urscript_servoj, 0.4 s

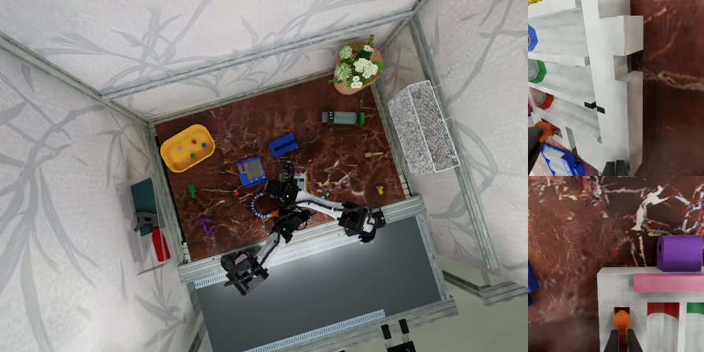R joints 54 122 93 -54 16 69, 293 18 54, 29 -6 -95, -28 -96 -2, 5. L joints -65 91 40 -12 -25 50, 201 36 40, 55 -20 -81, -76 27 -59, 0. Camera 285 116 1378, 5 -1 -100, -27 -96 0
servoj([0.9413, 2.1266, 1.6223, -0.9346, 0.2800, 1.2053]) # right
rq_move(240) # right
servoj([-1.1407, 1.5918, 0.6957, -0.2015, -0.4304, 0.8710]) # left
rq_move(255) # left

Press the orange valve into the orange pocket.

servoj([0.9449, 2.1387, 1.6345, -0.9478, 0.2675, 1.2027]) # right
rq_move(251) # right
servoj([-1.1356, 1.5937, 0.6969, -0.2110, -0.4161, 0.8756]) # left
